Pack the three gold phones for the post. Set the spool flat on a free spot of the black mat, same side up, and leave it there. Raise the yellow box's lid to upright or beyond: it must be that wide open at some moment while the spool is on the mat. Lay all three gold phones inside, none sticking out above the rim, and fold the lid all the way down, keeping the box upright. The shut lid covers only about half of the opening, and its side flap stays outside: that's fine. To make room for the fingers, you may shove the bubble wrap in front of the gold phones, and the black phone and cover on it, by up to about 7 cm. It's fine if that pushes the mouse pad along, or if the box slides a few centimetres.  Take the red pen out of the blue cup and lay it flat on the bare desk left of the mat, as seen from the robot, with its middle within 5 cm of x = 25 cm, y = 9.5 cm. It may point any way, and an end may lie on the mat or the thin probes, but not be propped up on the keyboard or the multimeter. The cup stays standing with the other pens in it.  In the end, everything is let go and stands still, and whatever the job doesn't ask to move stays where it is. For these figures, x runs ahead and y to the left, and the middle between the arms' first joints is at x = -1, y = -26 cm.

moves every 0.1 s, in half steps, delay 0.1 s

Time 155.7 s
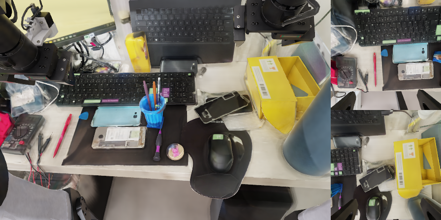C550 R547569356505588547600499491091 L433582346502594535600501492091

L507476510514502498500
L506476511513502500500
L501480510511502501500
L499484511509502501500
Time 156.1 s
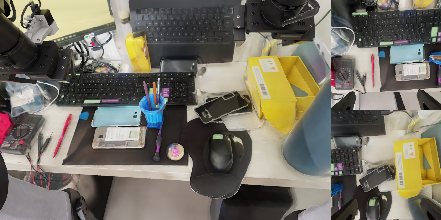C550 R547569356505588547600499491091 L434580346504593537600499492091

L497494509
L496498506
L496500506
L496500501
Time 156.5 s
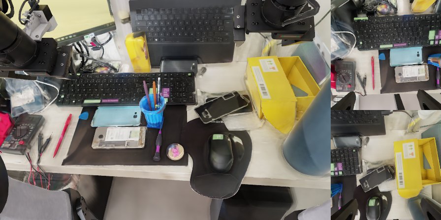C550 R547569356505588547600499491091 L434579347504592540600499491091

hold
hold
hold
hold
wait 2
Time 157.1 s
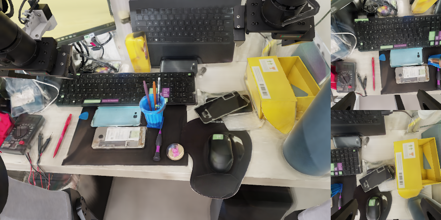C550 R547569356505588547600499491091 L434579348504591540600499491091

hold
hold
hold
hold
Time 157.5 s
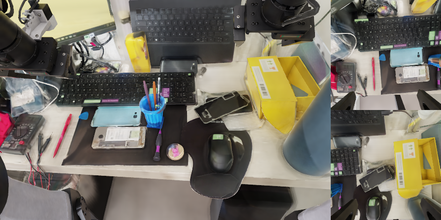C550 R547569356505588547600499491091 L434579348504591540600499491091

hold
hold
hold
hold
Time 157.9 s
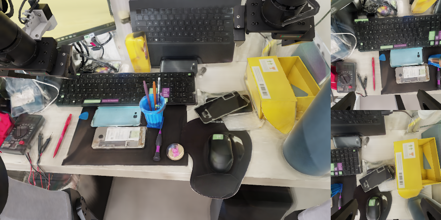C550 R547569356505588547600499491091 L434579348504591540600499491091

done
